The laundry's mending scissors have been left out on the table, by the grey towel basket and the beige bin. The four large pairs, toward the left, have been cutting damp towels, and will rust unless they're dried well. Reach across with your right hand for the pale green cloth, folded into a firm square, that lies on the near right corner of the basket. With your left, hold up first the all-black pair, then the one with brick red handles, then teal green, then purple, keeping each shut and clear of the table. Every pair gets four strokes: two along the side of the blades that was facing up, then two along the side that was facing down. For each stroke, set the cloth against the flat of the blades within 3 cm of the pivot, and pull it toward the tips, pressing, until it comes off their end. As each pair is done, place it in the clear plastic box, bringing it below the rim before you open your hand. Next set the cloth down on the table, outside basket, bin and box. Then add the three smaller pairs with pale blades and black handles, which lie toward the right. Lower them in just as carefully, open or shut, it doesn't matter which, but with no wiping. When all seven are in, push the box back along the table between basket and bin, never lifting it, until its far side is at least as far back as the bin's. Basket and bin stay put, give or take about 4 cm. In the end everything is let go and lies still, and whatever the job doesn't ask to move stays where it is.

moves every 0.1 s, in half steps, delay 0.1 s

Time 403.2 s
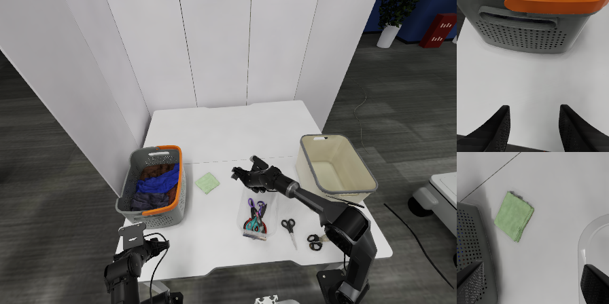C546 R511687380459578547579556475080 L425684314485582556597501525041

R562496489499494486500
R564500489501492484495
R569504485501492482495
R583506478499490478500
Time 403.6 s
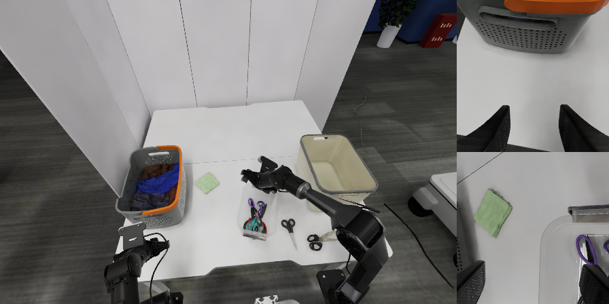C546 R522686377465582544585548478075 L425684314485582556597501525041

R561504487499494484500
R561506485499492484500
R567510481499490482500
R581514474497488478500
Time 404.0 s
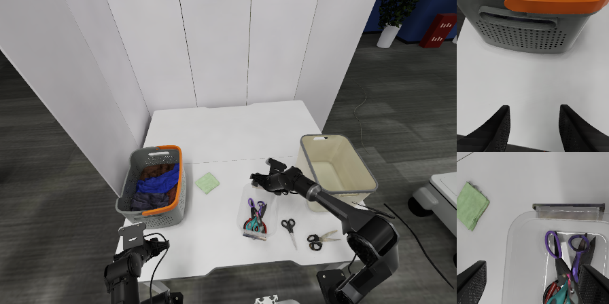C546 R533687373471586542590540482075 L425684314485582556597501525041

R559510483499492484500
R559514481497492484500
R563520475497490482500
R577526469495488478500
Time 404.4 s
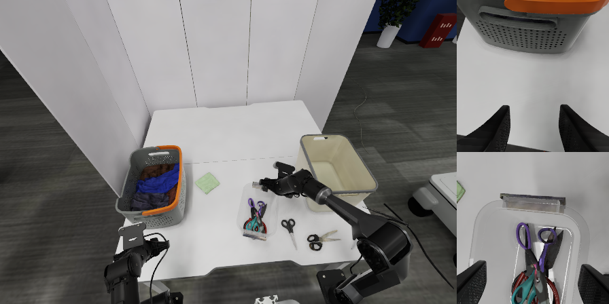C546 R543689368477589538594530486075 L425684314485582556597501525041

R557518479495490484500
R553522478495490484495
R557528471493488482495
R566536463491484480500
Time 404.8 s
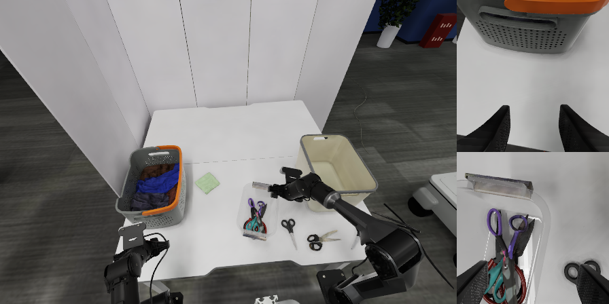C546 R553692363483593534597521492071 L425684314485582556597501525041

R551526474493488484500
R547532472491486486500
R547540468491484484500
R552550460489480482500
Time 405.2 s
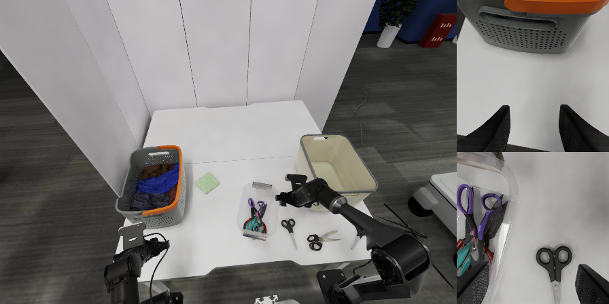C546 R561698356489595528599512500071 L425684314485582556597501525041

R544560458487478485495
R534566460485474487495
R523562469488476491500
R509566478490476494500
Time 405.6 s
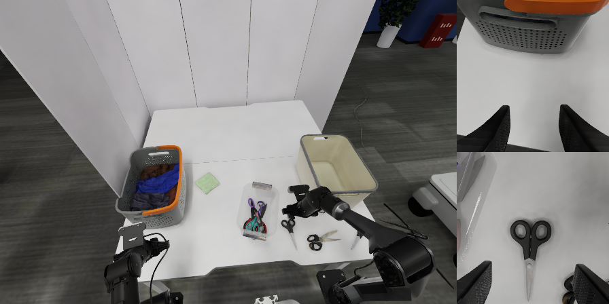C546 R568707348494598518599503513066 L425684314485582556597501525041

R497568482492480496500
R491566486492484498500
R490554490494488500500
R490544496496492502500
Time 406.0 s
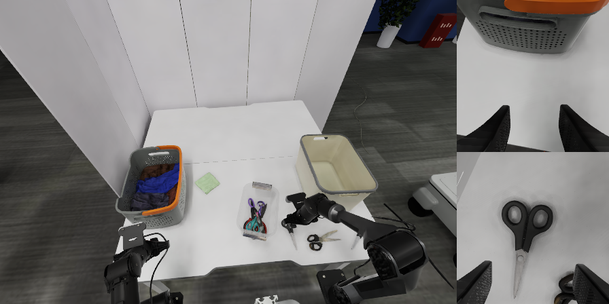C546 R569717344496599512597501523066 L425684314485582556597501525041

R490538500
R492534502
R492530502
R492528502500500502500
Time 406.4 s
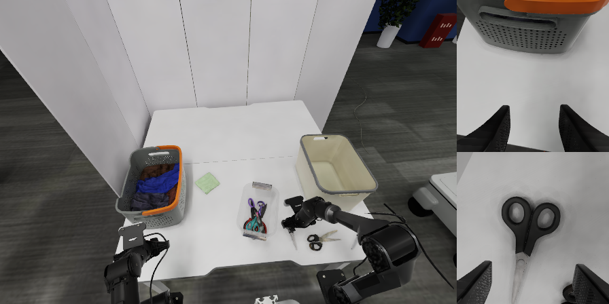C546 R568722344495599511597502526066 L425684314485582556597501525041

R492526500
R494526500
R494526500498500502500
R496520502
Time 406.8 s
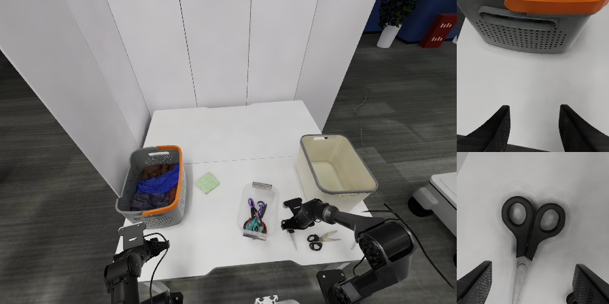C546 R568725344495599511596502526066 L425684314485582556597501525041

R496514502
R496510502
R496508502
R496508502
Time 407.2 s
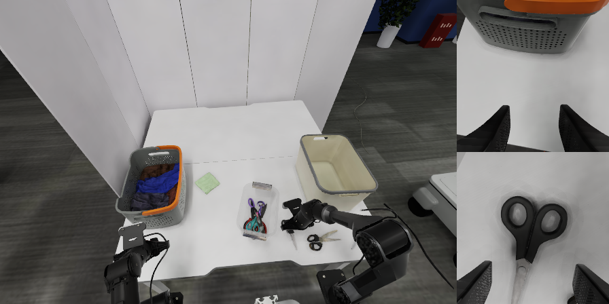C546 R568725344495599511596502527066 L425684314485582556597501525041

R496508502
R496506500
hold
hold
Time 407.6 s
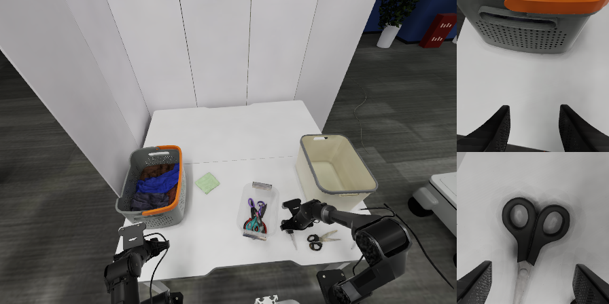C546 R567726344494599510596503526066 L425684314485582556597501525041

hold
hold
R502506500
R502512502
R500512502
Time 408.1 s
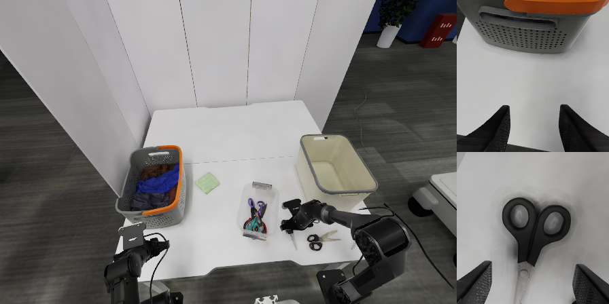C546 R567727344494599510596503527066 L425684314485582556597501525041

R500514502500502500500
R500514504
R502512504
R502512504502504500500
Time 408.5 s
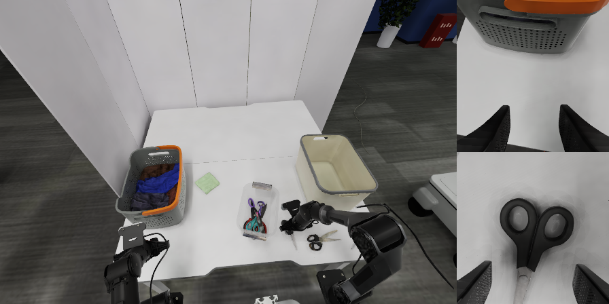C546 R567730344494599510596503527066 L425684314485582556597501525041

R502514502
R502512502
R502514502
R502514502
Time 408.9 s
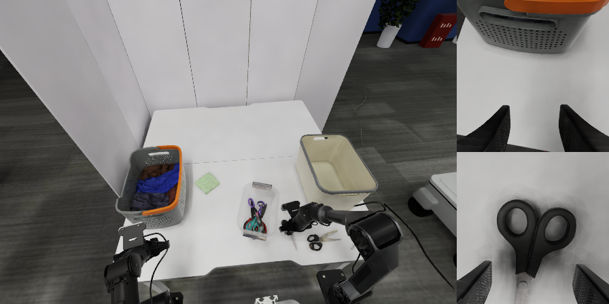C546 R567732344494599511597503525066 L425684314485582556597501525041

R502516502
R502516502
R502516502
R502516502
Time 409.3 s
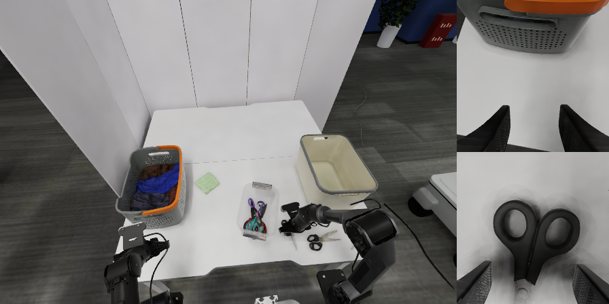C546 R567735344494599511597503525066 L425684314485582556597501525041

R502516502
R500500500
hold
hold
